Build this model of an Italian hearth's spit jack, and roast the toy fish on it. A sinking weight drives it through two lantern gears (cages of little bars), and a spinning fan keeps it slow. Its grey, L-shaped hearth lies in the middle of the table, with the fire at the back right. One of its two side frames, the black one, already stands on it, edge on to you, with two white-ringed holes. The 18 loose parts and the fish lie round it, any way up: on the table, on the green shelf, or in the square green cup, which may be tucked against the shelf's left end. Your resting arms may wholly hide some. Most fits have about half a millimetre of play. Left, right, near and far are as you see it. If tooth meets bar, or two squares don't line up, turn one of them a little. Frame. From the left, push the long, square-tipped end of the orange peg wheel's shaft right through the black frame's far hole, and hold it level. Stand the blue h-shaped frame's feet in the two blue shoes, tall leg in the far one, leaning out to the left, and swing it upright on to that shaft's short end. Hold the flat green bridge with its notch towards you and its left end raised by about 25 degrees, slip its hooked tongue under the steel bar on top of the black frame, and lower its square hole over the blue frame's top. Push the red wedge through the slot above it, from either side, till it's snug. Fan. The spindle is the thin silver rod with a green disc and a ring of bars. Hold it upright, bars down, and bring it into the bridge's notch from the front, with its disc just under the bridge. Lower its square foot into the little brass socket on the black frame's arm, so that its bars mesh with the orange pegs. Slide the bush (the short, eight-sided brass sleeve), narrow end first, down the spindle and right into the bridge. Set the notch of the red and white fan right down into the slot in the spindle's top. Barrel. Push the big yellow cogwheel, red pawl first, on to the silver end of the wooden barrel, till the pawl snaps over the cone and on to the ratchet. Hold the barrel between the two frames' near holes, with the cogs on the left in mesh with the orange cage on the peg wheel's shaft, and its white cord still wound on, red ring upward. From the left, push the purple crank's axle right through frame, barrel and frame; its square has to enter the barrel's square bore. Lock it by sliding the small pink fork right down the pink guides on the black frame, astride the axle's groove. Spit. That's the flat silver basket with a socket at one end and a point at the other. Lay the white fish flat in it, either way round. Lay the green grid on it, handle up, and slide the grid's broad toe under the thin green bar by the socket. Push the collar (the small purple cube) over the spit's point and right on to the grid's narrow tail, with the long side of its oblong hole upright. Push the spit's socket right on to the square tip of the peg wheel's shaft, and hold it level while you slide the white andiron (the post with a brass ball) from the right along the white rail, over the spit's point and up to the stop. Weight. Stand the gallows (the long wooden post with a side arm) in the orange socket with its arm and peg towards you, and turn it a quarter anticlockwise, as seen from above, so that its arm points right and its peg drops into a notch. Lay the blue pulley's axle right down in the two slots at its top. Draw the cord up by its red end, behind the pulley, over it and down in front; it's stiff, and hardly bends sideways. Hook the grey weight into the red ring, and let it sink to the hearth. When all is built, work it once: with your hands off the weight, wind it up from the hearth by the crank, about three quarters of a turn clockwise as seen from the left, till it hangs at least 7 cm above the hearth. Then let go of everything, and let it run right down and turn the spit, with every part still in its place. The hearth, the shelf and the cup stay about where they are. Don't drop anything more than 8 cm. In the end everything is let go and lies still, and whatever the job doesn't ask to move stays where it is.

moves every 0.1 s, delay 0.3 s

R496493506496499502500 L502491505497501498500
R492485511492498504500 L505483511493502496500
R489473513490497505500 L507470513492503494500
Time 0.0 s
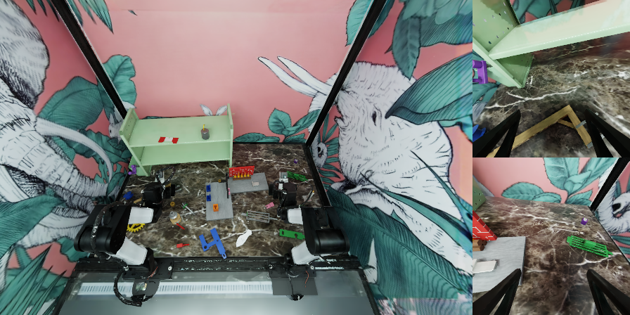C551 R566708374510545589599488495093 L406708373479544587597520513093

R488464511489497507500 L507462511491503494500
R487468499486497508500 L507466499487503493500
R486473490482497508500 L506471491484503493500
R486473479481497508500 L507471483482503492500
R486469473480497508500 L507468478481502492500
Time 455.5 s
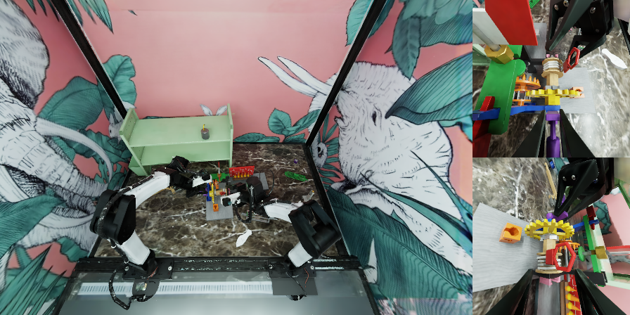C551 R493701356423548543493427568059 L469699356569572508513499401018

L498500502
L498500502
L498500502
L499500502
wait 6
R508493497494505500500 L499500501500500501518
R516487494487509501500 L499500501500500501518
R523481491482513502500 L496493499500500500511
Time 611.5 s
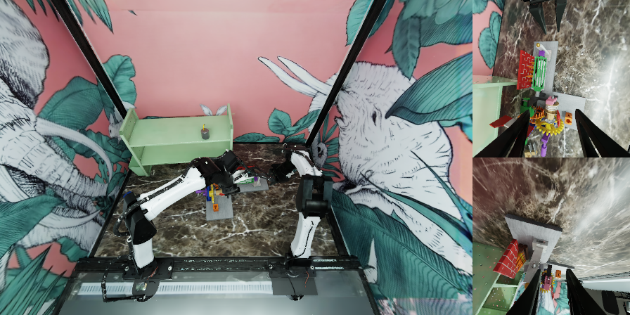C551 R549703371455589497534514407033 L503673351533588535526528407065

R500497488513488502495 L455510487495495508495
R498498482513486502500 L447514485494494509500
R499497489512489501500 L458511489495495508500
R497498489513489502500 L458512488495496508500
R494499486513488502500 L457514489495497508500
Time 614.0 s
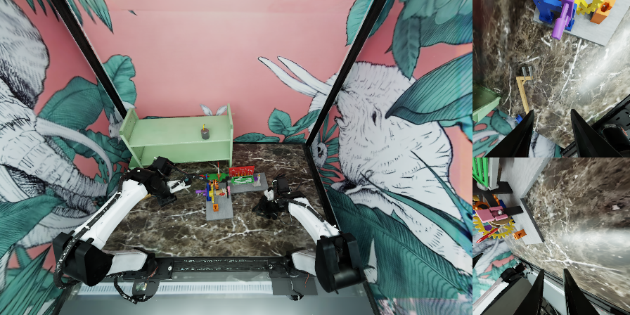C551 R525704329439579508574560469025 L430685341501597523547520414052

R465504501514491505500 L463533500489501503500
R474502505513494504500 L471530497489502502500
R473500512514496504495 L475530500490503502500
R470501514515495505495 L473531502490503501500
R463504512516493505500 L467535505488501501500
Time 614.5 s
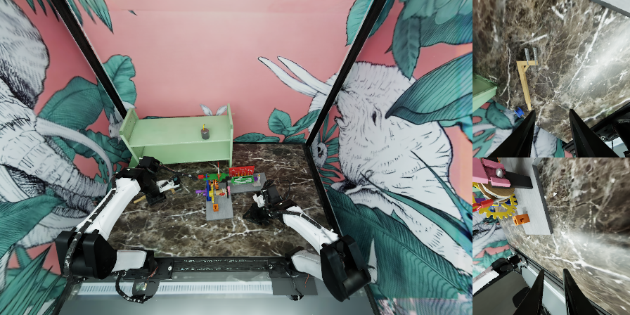C551 R514706322435575506574565485025 L416690343497598519551518416048

R472505513513496504500 L475531501489502501500
R483502516511500503500 L479529505490502501495
R492498518509502503500 L477527510491502501495
R496498516507503502500 L473529514491500501500
R497500514505503501500 L477527509491500501500
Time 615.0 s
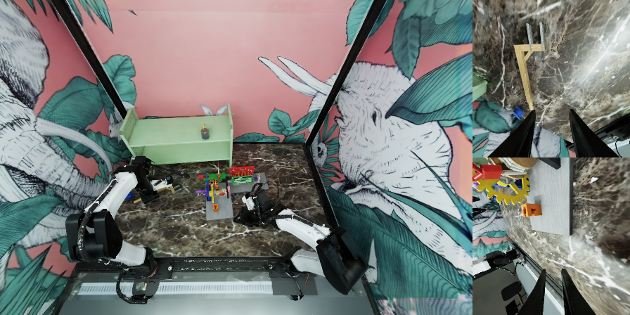C551 R503708321431572506572569500020 L405699347494599511552513416047

R498501512505502501500 L484524506492501501500
R498501510504502500500 L488521505492501500500
R499500507503501500500 L489521505492501500500
R499499505 L490521503491500500500
R499499503 L492519499491501500500
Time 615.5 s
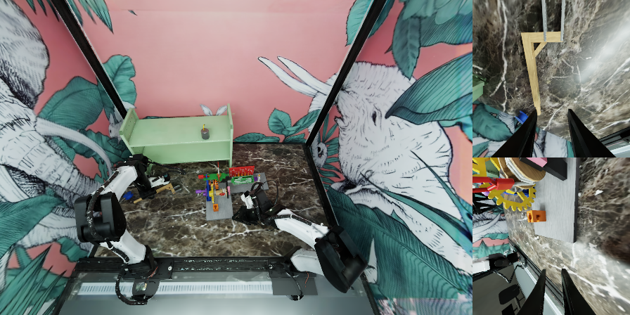C551 R502708324430570510571571502020 L397706355492599507554510417043

L494517497492501499500
L494516494492500499500
L494516493492500499500
L494516494491501499500
L495517494491501499500
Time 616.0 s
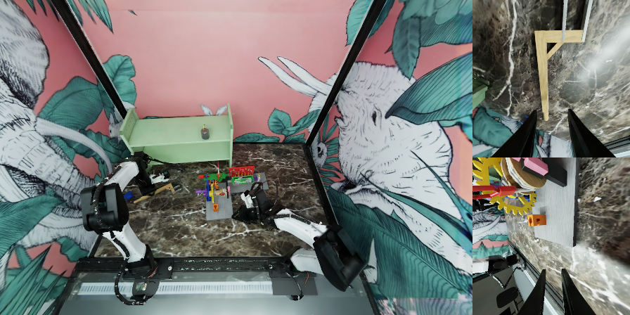C551 R502708325430570512571570503020 L394710360492600504555508417043

L496516491492501499500
L498514487492501499500
L498512486492501499500
L499512486492501499500
L499512486492501499500
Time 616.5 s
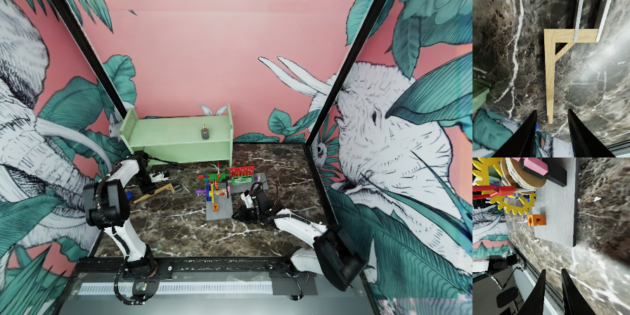C551 R502708325430570512571570503020 L392711363491600503556508418043

L499512486492501498500
L499511486493501498500
L500508488494501499500
L502505491496501499500
L503504493497501499500
L502503495
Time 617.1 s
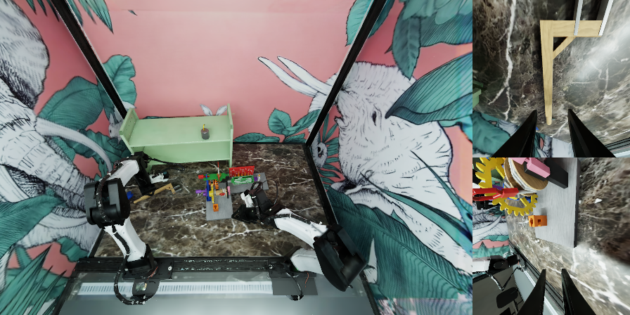C551 R502707325430570512571571503020 L391713361492600499556504417043

L502502497
hold
hold
hold
hold
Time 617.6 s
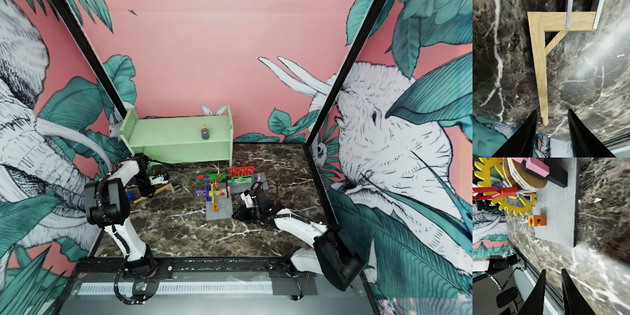C551 R502708325430570512571570503020 L392714359492600497555502417043

L506501508
L512503514500501499500
L514505520
L516504524
L514504522
L511504518501498500500
L509504516
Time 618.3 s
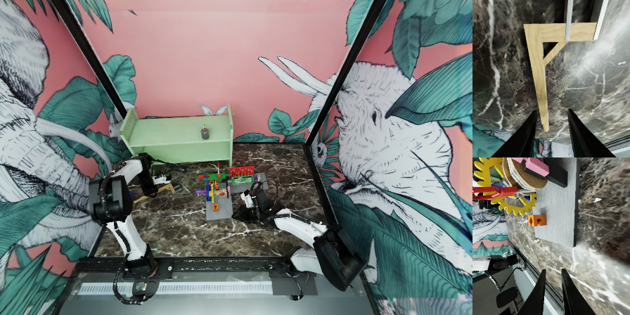C551 R502708325430570512571570503020 L395717362492600495553499415043

L506502513502497500500
L504501510502497500500
L503501510502498500500
L504503511
L505505512503499499500
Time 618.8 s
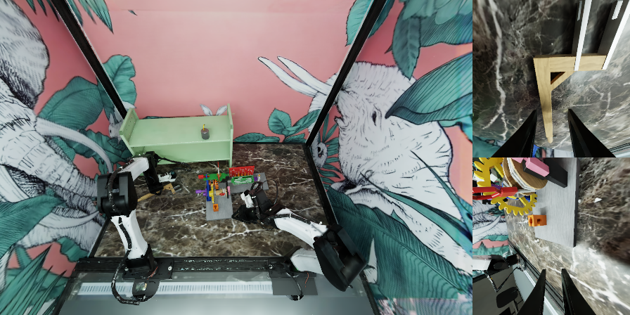C551 R502708325430570512571570503020 L398720366493599493553498416043

L505504513503499500500
L504502513504498500500
L503500512504498500500
L502499511504498500500
L502499510504499500500
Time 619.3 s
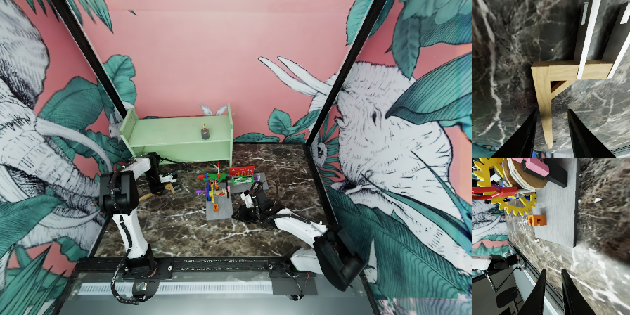C551 R502708325430570512571570503020 L399723366493599492554497416043

L501499510504499500500
L501499511504499500500
L501499509503499499500
L501499507
L501498503
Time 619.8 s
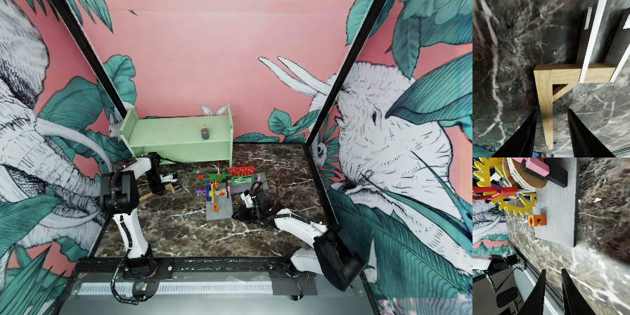C551 R502708325430570512571570503020 L399723367493599493554498416043

hold
hold
hold
hold
L500499499500500500460
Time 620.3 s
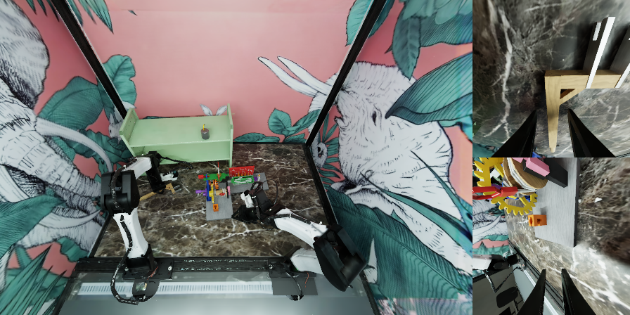C551 R502708325430570512571570503020 L399723369493600495555499416043

L500499500500500500460
L500499499500500500480
L500499499500500500488
L500499499500500500488
L500499499500500500488
L498489497502500501490
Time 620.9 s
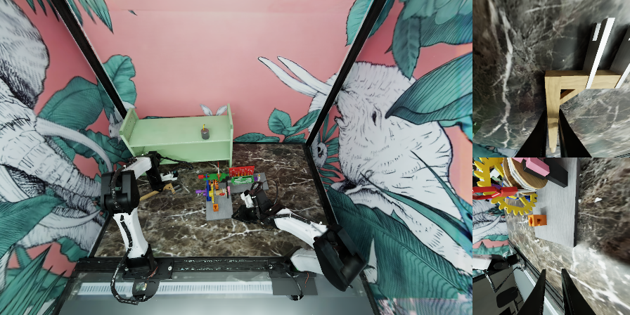C551 R502708325430570512571570503020 L399723369493600495555499416014

L496479494504499501490
L495474484503499501490
L495470474
L495472468500500501490
L494476465
L494485474
L495492483
L496497491
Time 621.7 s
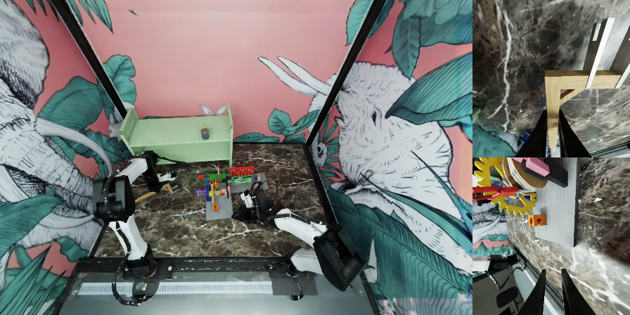C551 R502708325430570512571570503020 L399714362493600498556503417014

L496499493
L496499494
L497498495
L498497498
L498497499
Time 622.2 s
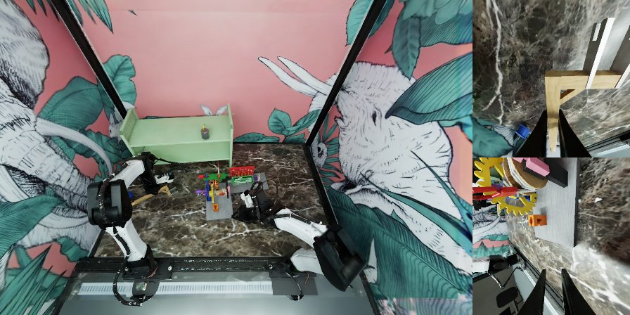C551 R502708325430570512571570503020 L399712359493600497556501417014

L499499499
hold
hold
hold
hold
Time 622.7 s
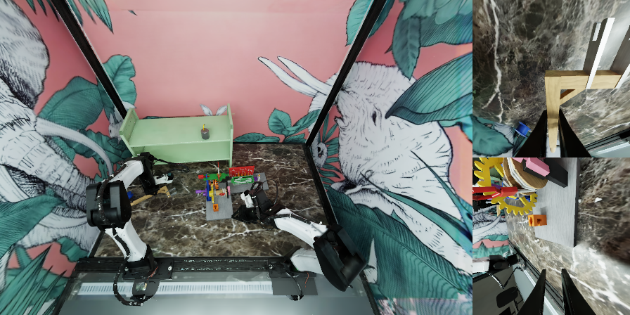C551 R502708325430570512571570503020 L398712358493600497555502416014

L504487495505498495490
L507474489511497491490
L514463486517496487490
L520458488520496484490
L529461490520497482490
L534466491519498480490
L540468491517499478490
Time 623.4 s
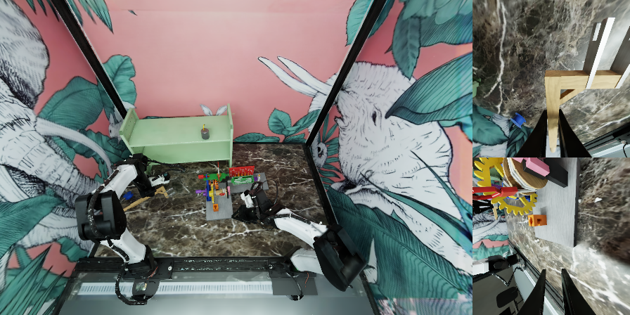C551 R502708325430570512571570503020 L399703353498600507558507419014

L544467492517500477490
L548466494517500476490
L552467493516501475490
L554470494514503475490
L553471497513503475490
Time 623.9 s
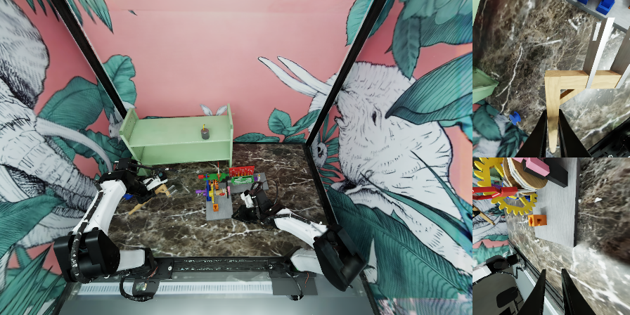C551 R502708325430570512571570503020 L410689346516594530562514423014

L544476502511503478490
L544476503511503479490
L545475504511504478490
L542476504511505480490
L544474505511506479490
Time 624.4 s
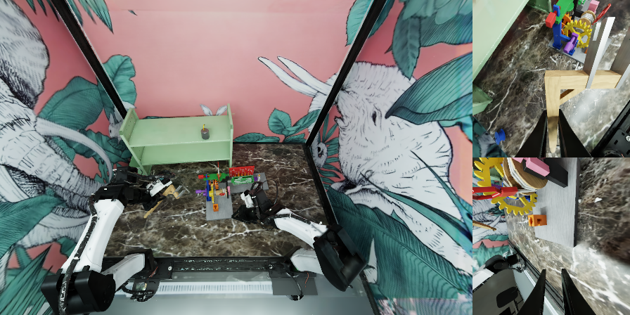C551 R502708325430570512571570503020 L427679339539582543563511423014

L547474506511507478490
L543476506510506480490
L545474507511507479490
L547472507512508478490
L541474508511508480490
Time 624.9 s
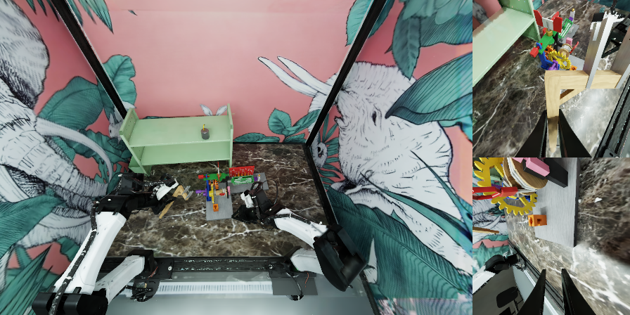C551 R502708325430570512571570503020 L442675335556569546559505420014

L544473508511509479490
L547471509512511477490
L539474509511509481490
L541473508512512480490
L543473509512513478490
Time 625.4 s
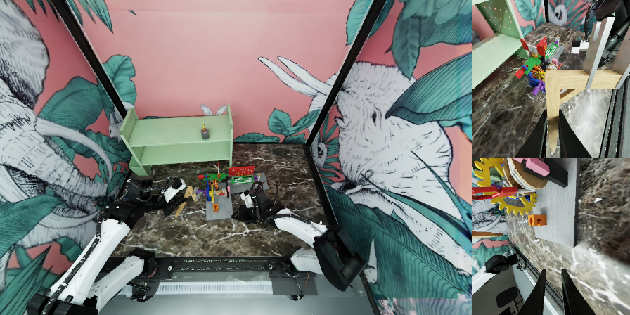C551 R502708325430570512571570503020 L454673334569557545554500416014

L547478509512517476490
L547480508512519476490
L535475509513515480490
L531472508514515480490
L528473506514516481490
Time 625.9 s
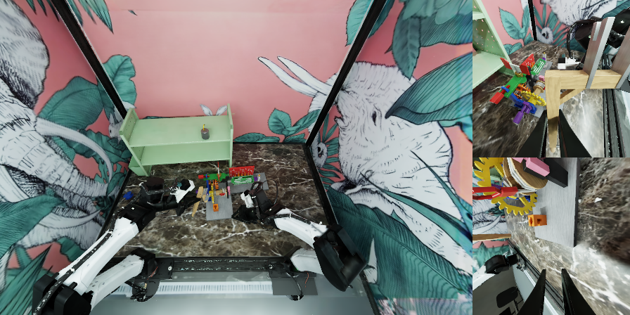C551 R502708325430570512571570503020 L467673335583541537543494410014

L526480505512516482490
L521482501511513486490
L516481501511512487490
L514480501512512488490
L513486502510512489490
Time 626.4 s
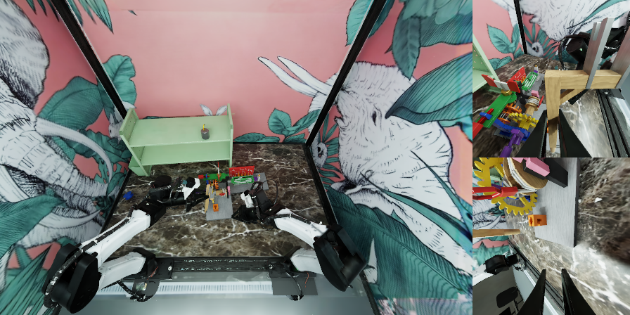C551 R502708325430570512571570503020 L475674338593526527530492405014

L511490502509512490490
L510490501509512490490
L509490502509511490490
L507489501509509492490
L505487500508507493490
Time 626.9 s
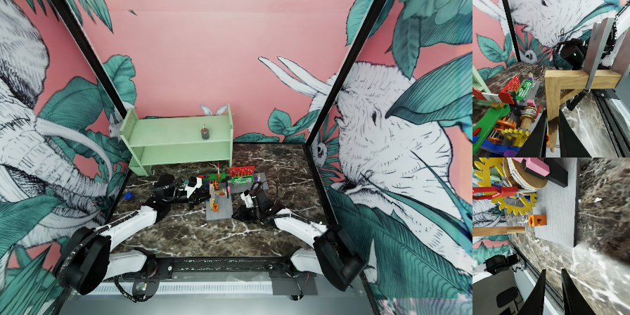C551 R502708325430570512571570503020 L479674339597517519520493402014

L503486499508505494490
L503488499507504495490
L503490500506504496490
L503492500505503497490
L502493500504503497490
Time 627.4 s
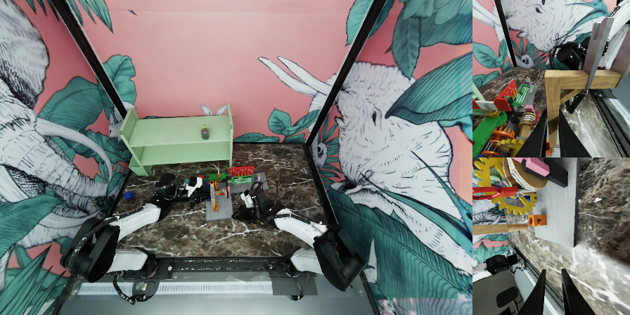C551 R502708325430570512571570503020 L480674340598512514514496401014

L501492501504502497490
L501493501504501498490
L501495501
L501497501
L500498501
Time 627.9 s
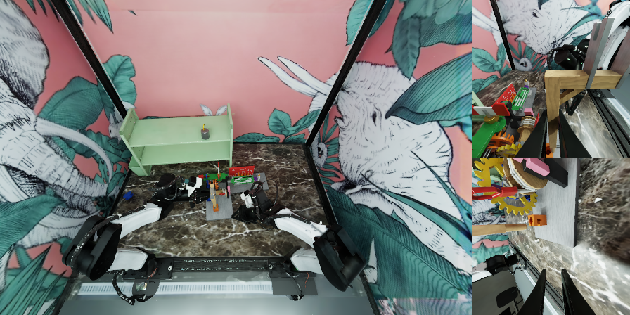C551 R502708325430570512571570503020 L481672339599509511511498401014

hold
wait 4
L500501503
L499504505500498500490
L499506507
L499507507
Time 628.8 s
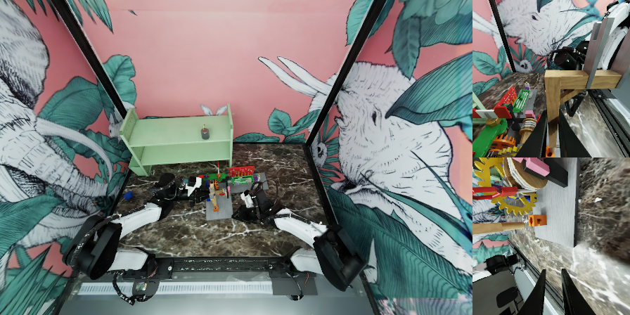C551 R502708325430570512571570503020 L481671339599508511511500401014

L499509507
L499509505
L499508504
L499506503
L498505501
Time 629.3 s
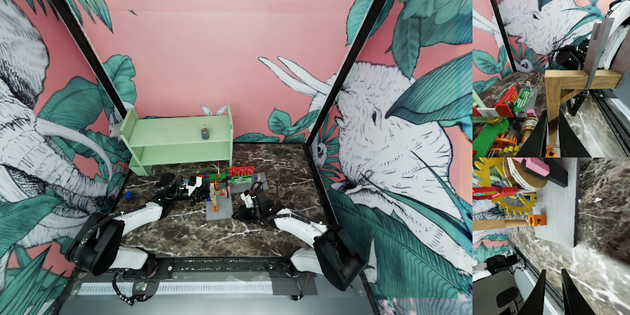C551 R502708325430570512571570503020 L481673341599508511511499401014

L498505501
L498505501
L498506501
L499506500
L499506499
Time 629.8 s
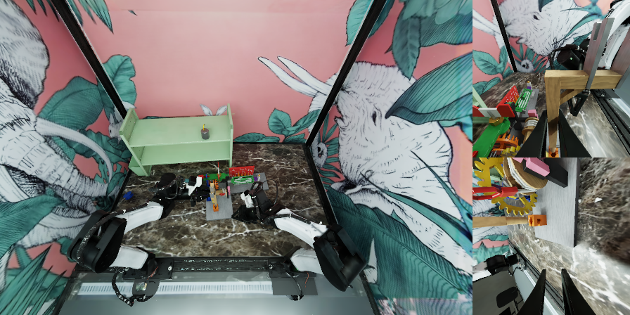C551 R502708325430570512571570503020 L481673342599507512512501401014

L499504499
L500502500
hold
hold
hold
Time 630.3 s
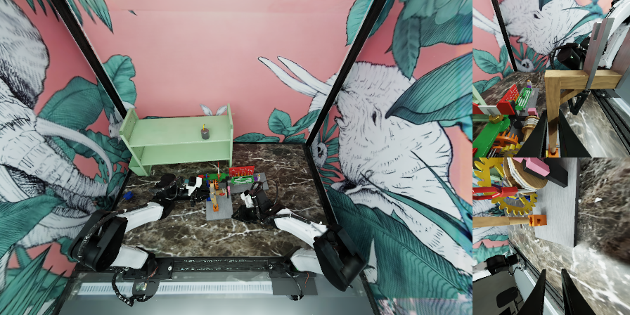C551 R502708325430570512571570503020 L481674342599508512512500401014

hold
L500501499500500501508
L500502499
L500503498
L500504498
L500505497
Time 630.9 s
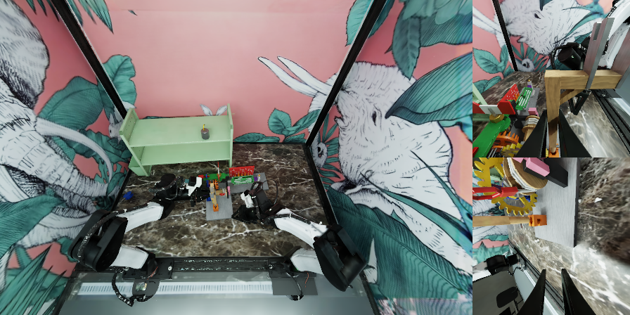C551 R502708325430570512571570503020 L481675342599508513513500401014

L500505497
L500503498
L501502499
L501500499
hold
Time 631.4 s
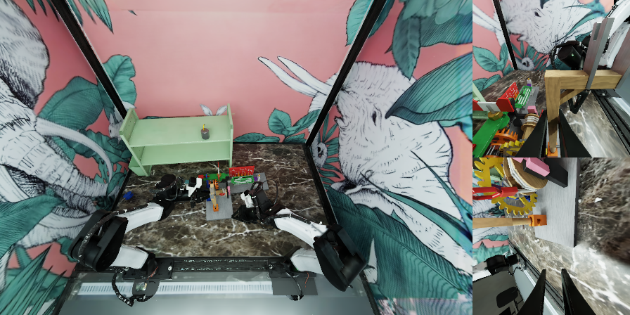C551 R502708325430570512571570503020 L480676341599509513513499401014

hold
hold
L500501499
L500502499
L500504500
L500505500
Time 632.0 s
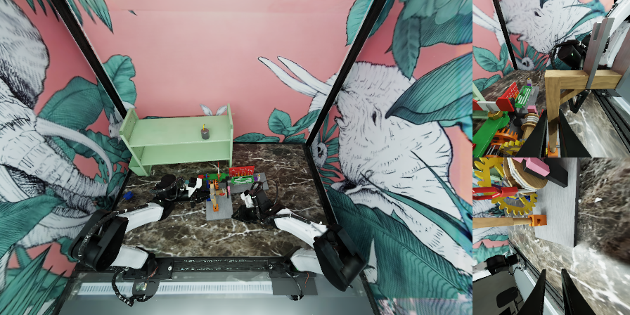C551 R502708325430570512571570503020 L480676341599509513513500401014

L500507500499500501500
L500509499
L500509499
L500511499
L500511500
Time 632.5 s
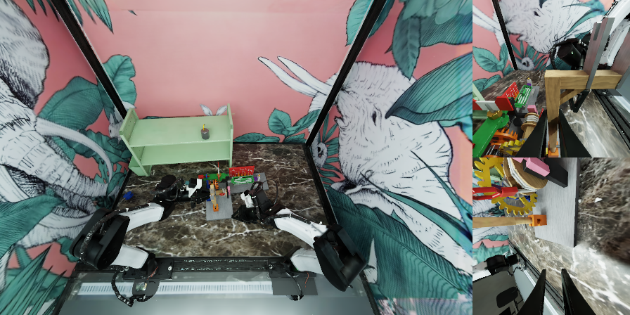C551 R502708325430570512571570503020 L480677341599508513513500401014

L500509500
L500509500498499500500
L500508499
L500507500498500500500
L500507500
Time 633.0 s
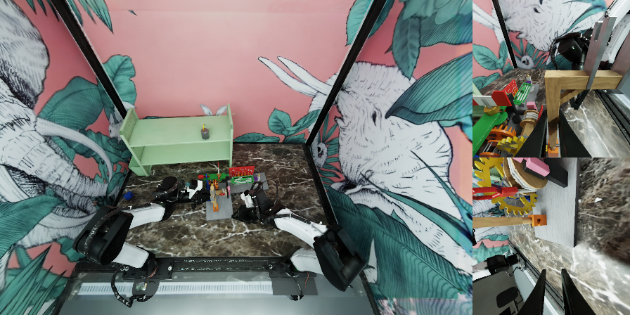C551 R502708325430570512571570503020 L480680341599509513513500401014

L500508500497500501500
L500506499
L500508499497500501500
L500510499496500501500
L500510499496500501500
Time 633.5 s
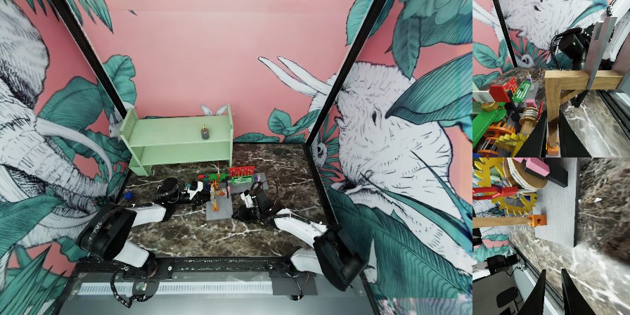C551 R502708325430570512571570503020 L480683341599510513513500401014

L499511498495500501500
L499513498494499502500
L499514497493499502500
L499514498493499502500
L499514498492499503500
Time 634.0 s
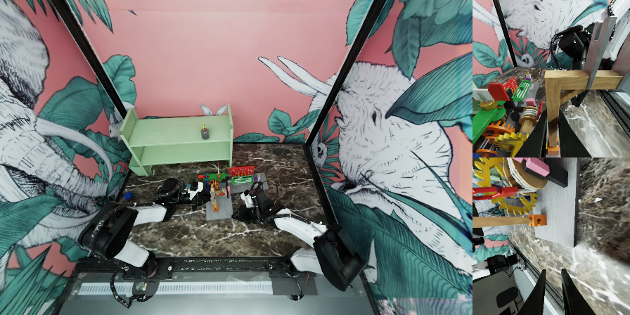C551 R502708325430570512571570503020 L480684342599509513513500401014

L499511499494500502500
L499508499495500502500
L499507499496500501500
L500504499497501501500
L501501499499501500500
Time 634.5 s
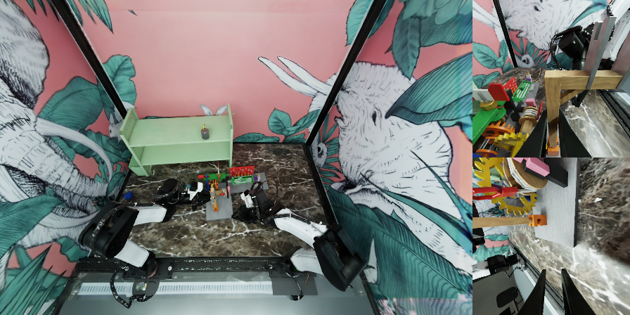C551 R502708325430570512571570503020 L480684341599509513513500401014

L501500499
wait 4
L501501500499494500500
L502501500498488501500
L501501500498482501500
L501502501498478501500
L500502503497477500500
L499502503496477500500
L499502503496478500500
L499502503496479500500
